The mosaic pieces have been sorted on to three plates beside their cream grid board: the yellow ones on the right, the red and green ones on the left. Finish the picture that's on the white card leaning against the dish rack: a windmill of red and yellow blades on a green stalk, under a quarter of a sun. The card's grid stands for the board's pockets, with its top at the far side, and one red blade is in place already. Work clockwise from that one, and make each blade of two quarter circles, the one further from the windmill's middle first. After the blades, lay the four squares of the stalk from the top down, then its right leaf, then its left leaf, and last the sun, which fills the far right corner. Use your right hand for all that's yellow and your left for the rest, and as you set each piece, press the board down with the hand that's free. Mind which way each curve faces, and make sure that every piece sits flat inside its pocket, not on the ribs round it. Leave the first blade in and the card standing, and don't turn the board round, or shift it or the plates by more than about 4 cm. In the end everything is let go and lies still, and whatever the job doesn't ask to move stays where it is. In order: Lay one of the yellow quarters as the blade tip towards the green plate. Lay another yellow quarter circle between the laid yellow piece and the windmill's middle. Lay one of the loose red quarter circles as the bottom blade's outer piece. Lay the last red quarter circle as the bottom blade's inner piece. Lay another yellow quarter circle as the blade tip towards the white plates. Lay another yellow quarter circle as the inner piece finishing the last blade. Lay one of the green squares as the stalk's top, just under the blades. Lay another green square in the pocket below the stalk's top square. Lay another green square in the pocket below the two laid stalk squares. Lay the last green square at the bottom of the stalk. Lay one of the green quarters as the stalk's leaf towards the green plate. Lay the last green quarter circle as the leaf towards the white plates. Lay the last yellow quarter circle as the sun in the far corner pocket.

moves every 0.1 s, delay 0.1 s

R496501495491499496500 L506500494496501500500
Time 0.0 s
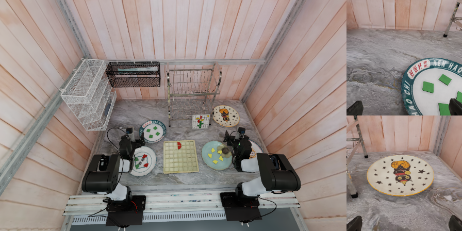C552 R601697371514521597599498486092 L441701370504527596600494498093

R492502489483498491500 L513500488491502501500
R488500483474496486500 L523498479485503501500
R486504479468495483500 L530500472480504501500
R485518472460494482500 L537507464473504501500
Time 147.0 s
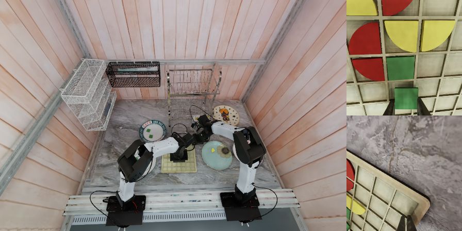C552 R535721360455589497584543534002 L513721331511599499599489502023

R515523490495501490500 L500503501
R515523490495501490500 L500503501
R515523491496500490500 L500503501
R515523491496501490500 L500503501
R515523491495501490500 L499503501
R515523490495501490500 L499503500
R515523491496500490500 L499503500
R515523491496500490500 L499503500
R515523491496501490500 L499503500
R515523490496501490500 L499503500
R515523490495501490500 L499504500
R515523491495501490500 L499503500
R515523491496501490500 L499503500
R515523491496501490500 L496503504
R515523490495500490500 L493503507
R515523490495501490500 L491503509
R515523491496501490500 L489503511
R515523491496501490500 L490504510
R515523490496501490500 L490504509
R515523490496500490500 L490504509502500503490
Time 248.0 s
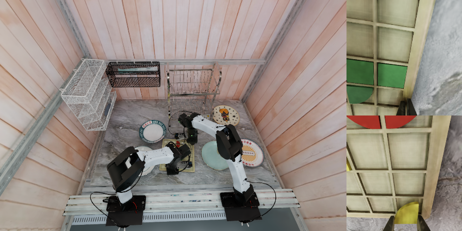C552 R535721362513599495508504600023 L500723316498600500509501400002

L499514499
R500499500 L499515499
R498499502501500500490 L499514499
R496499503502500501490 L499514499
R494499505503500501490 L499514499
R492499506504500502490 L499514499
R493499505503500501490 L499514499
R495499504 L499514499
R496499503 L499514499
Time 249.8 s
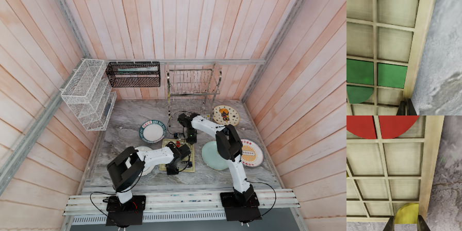C552 R534721363512599498508501600023 L500723316498600501509501400002

R498500502 L499514499
R498500502 L499514499
R498500502 L499514499
R498500502 L499514499
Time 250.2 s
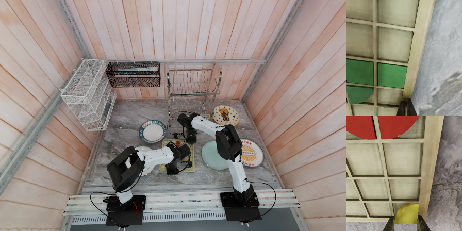C552 R534721363513599497508501600023 L500723316498600500509501400002

R498500502 L499514499
R498500502 L499514499
R498500502 L499514499
R498500502 L499514499
R499500501 L499514499
L499514499
R499500500500500501514 L499515499
R499500500500500501512 L499514499
R500499500500500501508 L499514499
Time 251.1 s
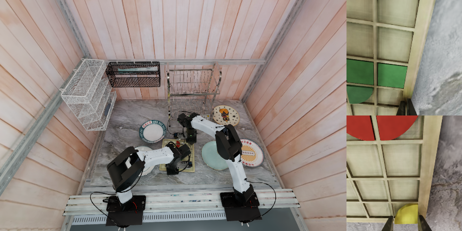C552 R532721365511599500508499600034 L500723316498600501509501400002

R504499496 L499514499
R505499495 L499515499
R505499495 L499514499
R505499495 L499514499
R505499495 L499514499
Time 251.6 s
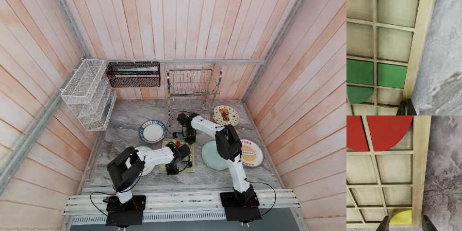C552 R532721364511599500508499600034 L500723316498600501509501400002

R504499496 L499514499
R503499497 L499514499
R502499498 L499514499
R502499499 L499514499
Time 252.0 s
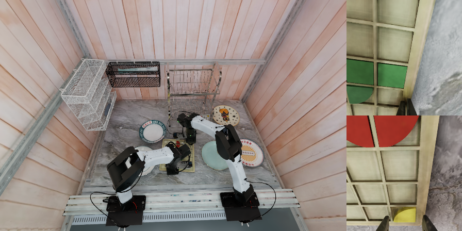C552 R533721363512599498508501600034 L500723316498600501509501400002

L499514499
L499514499
R499498501 L499515499
R499498501 L499515499
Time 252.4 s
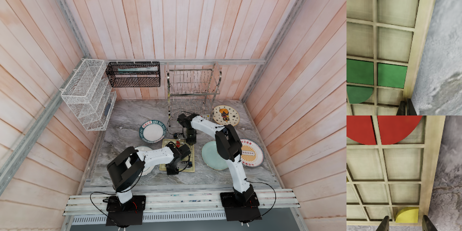C552 R533721363512599498508501600034 L500723316498600501509501400002

R499498501 L499514499
R500498501 L499515499
R500498501 L499514499
R499498501 L499514499
R499498501 L499514499
R499498501 L499514499
R500498501 L499515499
R499498501 L499514499
R499498501 L499514499
R499498501 L499514499
R500498501 L499514499
R500498501 L499515499
L499515499
L499514499
L499514499
L499514499
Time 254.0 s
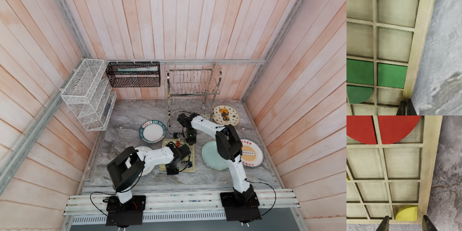C552 R533721363512599498508501600034 L500723316498600501509501400002

R500492500 L500505499
R500484500 L500496500
R501471499500500500506 L500487500
R502459498501501500506 L500478501
R511453488501507501513 L493466505500496499516
R521452477501512501509 L487457509501492498517
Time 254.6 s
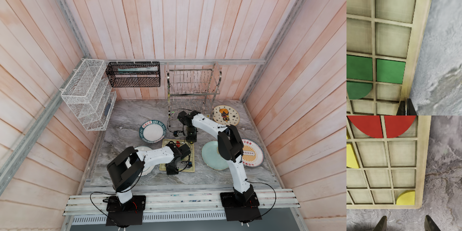C552 R533712363510599500509499600044 L499720316496600499509500400008

R534460461500519502513 L470453517501485498528
R543470451499523502509 L457453522501480499519
R546481449499526502514 L444459525500477500528
R542486453500526503509 L438462525499477500519
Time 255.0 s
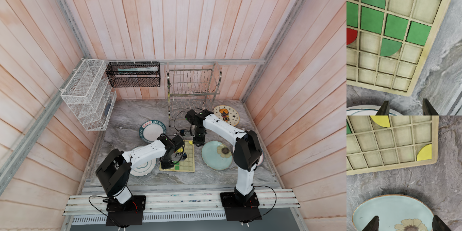C552 R546698349508600500526498596060 L487708323498600500528501404044

R535491460501525503510 L441467524499479500526
R530494466501523504506 L447470522500481499517
R524497473501522503500 L457474517500484499509
R521499477500521503500 L464476514500486499500
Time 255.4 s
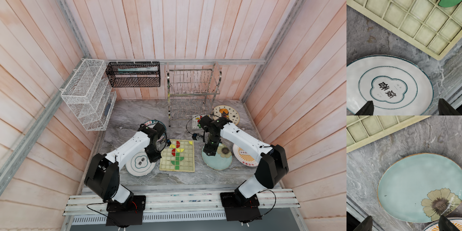C552 R558694335504600500547498588070 L468701331497600499553500415069

R515500483500519503500 L473479511501488498500
R512501486499517503500 L480482510501489498500
R506502493499512502500 L489486505501493498500
R503504497498508500500 L496488503502497498500
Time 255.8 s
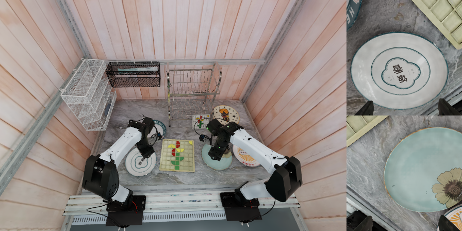C552 R563693330501600502560498580070 L460698334497600497563500423069

R500504500498505500500 L501490502
R500505500498504499500 L501491502
R500505500498503499500 L501491502
R500505500498502499500 L501491502
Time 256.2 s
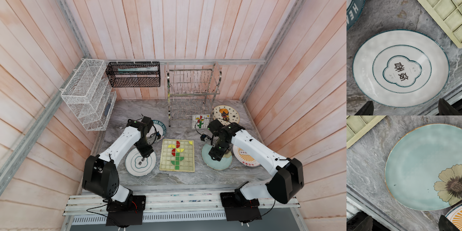C552 R563693330500600501562499578070 L460697334497600497564500423069

R500504500 L501491502
R500504500 L501493502
R500503500 L500496501
R500502500
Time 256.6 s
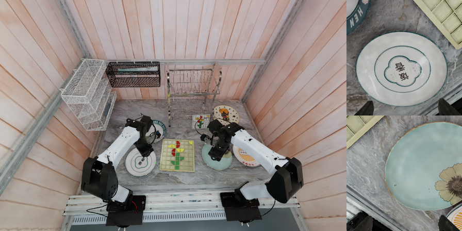C552 R563693330501600500563499578070 L460695334499600499564500423069

hold
hold
hold
hold
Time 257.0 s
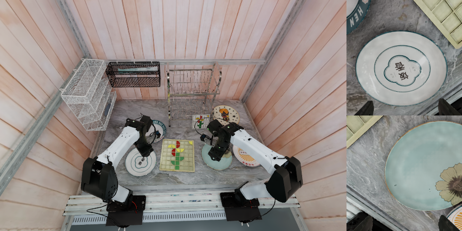C552 R563694330501600500563499578070 L460695334499600499564500423069

hold
hold
hold
hold
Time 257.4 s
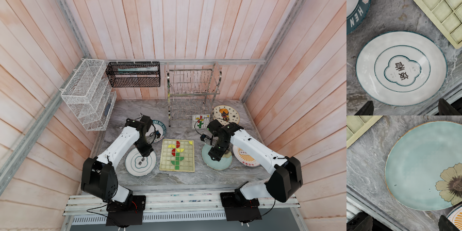C552 R563694330501600500563499578070 L460695334499600499564500423069

hold
hold
hold
hold
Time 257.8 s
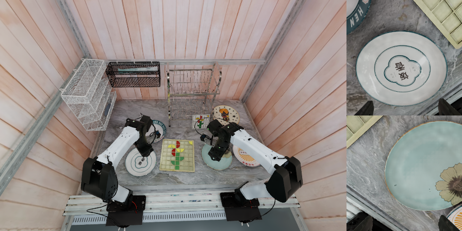C552 R563694330501600500563499578070 L460695334499600499564500423069

hold
hold
hold
hold
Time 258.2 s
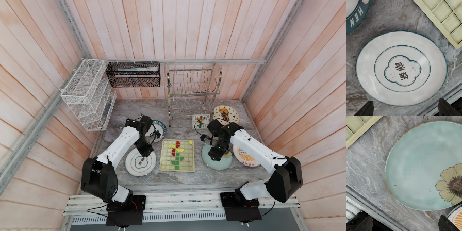C552 R563694330501600500563499578070 L460695334499600499564500423069

done
